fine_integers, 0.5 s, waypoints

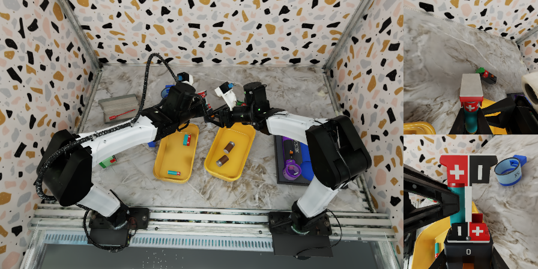R 342 -4 150, 21 89 -40, 75 -41 -52, 44. L 367 29 197, 74 -42 -52, -14 -86 48, 14. Camera -136 0 842, 50 3 -87, 3 -100 -2
34215,-359,14954,-19246,-7467,-7618,4396,36739,2927,19745,23647,1076,11203,1361

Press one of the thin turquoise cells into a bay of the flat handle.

34130,-138,15345,-19076,-7608,-7693,2996,36993,2563,19160,23737,1026,11085,0
